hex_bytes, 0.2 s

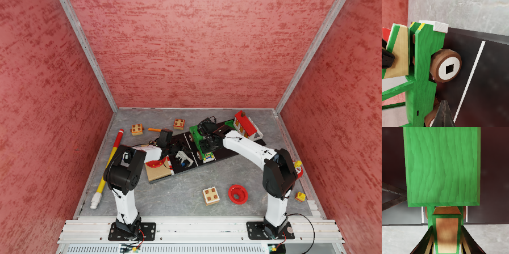R 93 774 485, -13 93 35, 94 0 33, 31. L 5 827 498, 81 53 26, -43 83 -36, 0. Camera 886, 1 78 63, 100 -1 0

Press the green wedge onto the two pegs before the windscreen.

7FD835771800800800FFF800800800800800800FFF
